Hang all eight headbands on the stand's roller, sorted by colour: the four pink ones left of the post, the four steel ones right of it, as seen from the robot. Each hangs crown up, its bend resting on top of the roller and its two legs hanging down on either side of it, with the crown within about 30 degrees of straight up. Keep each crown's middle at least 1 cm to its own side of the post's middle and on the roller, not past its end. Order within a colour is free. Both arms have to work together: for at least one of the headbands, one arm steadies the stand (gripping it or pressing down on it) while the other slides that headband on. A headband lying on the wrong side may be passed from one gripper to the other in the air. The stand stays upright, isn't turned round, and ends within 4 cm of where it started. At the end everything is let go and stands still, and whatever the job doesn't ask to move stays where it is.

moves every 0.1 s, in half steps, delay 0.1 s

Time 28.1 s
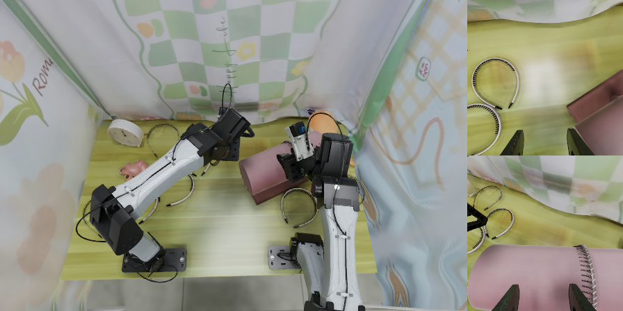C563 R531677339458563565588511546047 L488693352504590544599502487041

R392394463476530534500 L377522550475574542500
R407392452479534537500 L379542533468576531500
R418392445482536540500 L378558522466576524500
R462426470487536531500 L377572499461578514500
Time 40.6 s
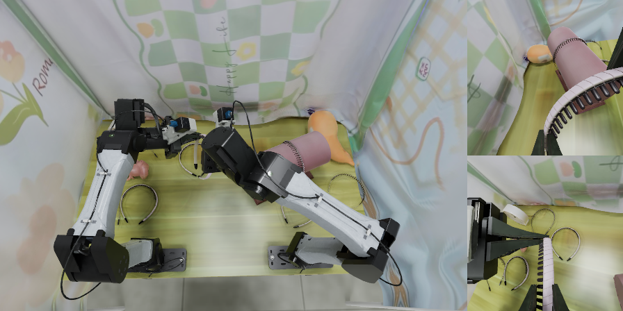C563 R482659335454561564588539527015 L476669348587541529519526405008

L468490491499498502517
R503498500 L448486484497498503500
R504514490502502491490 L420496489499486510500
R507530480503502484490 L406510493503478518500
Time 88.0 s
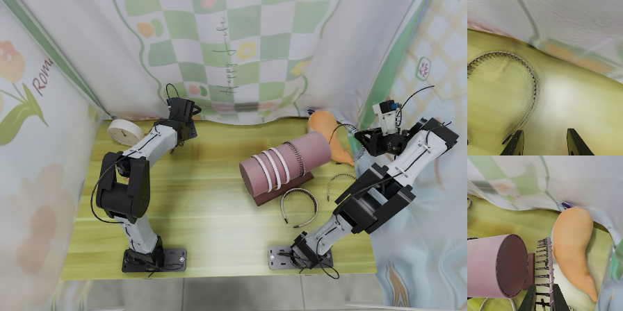C563 R592686359451560563587529540016 L449721386482583553595500532041

R508480507511498502490 L489514501497494503500
R506486505509500502490 L490512499496496502500
R505492504 L492508501
L496502502
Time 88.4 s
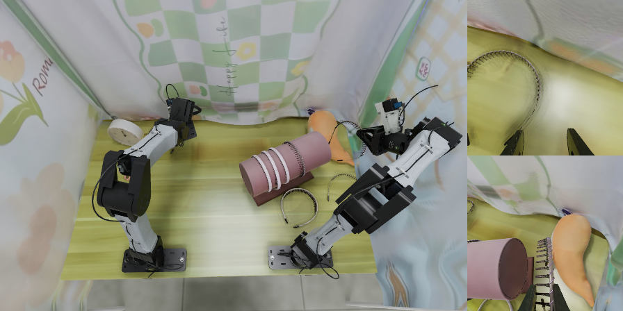C563 R592683360450557566587527542016 L447723386480584551594501534041

hold
hold
hold
hold
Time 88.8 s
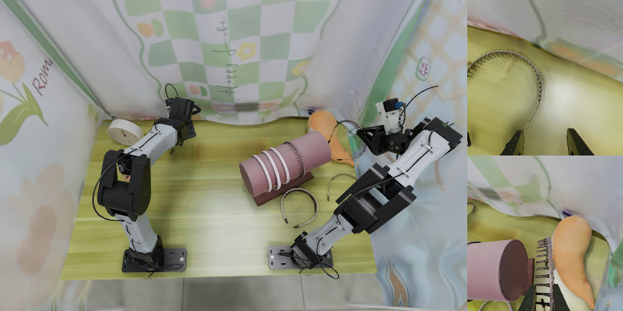C563 R592683360450556566586527542016 L447723386480584551594501534041

hold
R493540515492500512490 L494518510500496500500
R488580529488502524490 L487536521500494500500
R477606533483502532490 L481552528500492500500
R462610528477502539490 L480554530500490500500
R450572512482502530490 L480550533503490500500
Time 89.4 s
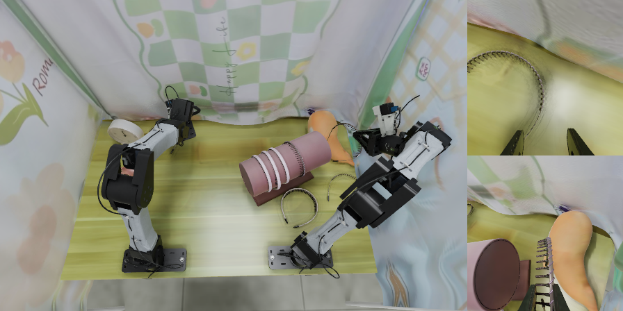C563 R593694364446554565584535540016 L445729389478584549593502537041

R443540499487504521490 L480546533503490500500
R436512485493502515490 L483530523503492500500
R432488478495502509490 L491516513
R443452483 L496500510
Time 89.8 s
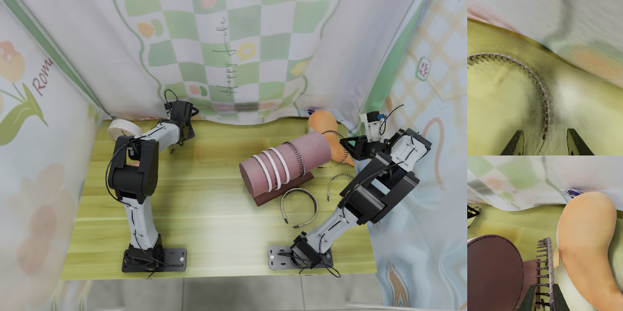C563 R586704364441553561580548536016 L442737393476585548591503541041

R455432488 L498496509
R468420491 L499496507
R476410495 L499498504
R483404501 L499498504
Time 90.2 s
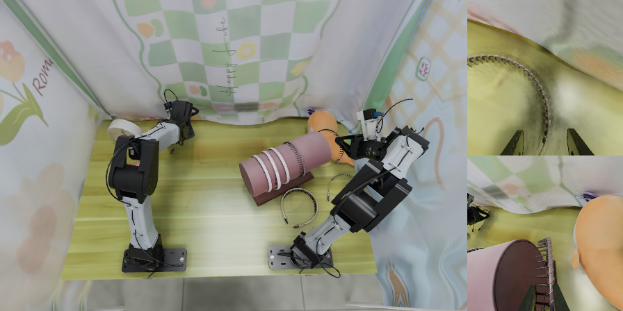C563 R581696362440552561579550535016 L442737393476584548591502542041

R485406503507500495490 L499498504
R486434501507498495490
R486458501504498495490
R484474500
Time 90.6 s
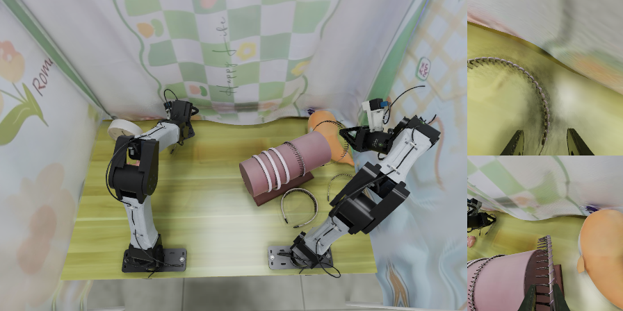C563 R581686362441552561580549535016 L442737394476584549591502542041

R484478500
R486478498
R486478498
R489480498
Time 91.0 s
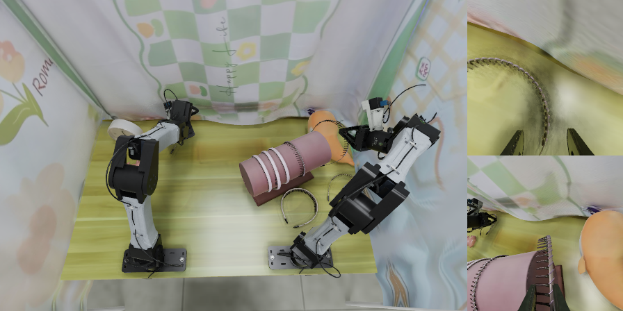C563 R580685362441552561580549536016 L442737394476584549591502542041

R493484499
R497494500
hold
hold
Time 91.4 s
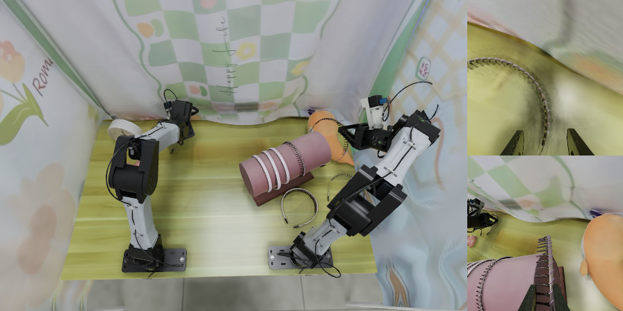C563 R579682362441552562580547537016 L442737394476584549591502542041

hold
R484502491502500494490 L499508504
R466502484506500487490 L496514510
R453506475511500475490 L494518510
